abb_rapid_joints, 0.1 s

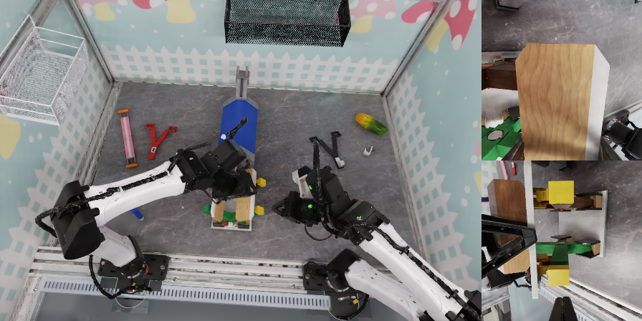R joints 41 45 42 -43 -20 57, 144 -103 182, 25 69 -68, -3 -70 -71, 0. L joints -54 85 68 -42 12 -58, 195 -15 160, 13 -52 -84, -1 -85 52, 55. Camera -145 -12 944, 49 2 -87, 6 -100 1
T_ROB_R: MoveAbsJ [41.0,45.4,42.0,-43.1,-20.4,56.7], vmax, fine, tool0;
T_ROB_R: g_MoveTo 0.0;
T_ROB_L: MoveAbsJ [-53.5,85.2,67.9,-41.7,11.6,-57.8], vmax, fine, tool0;
T_ROB_L: g_MoveTo 55.3;

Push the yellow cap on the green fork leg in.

T_ROB_L: MoveAbsJ [-53.6,86.0,67.6,-40.5,12.2,-57.5], vmax, fine, tool0;
T_ROB_L: g_MoveTo 13.9;
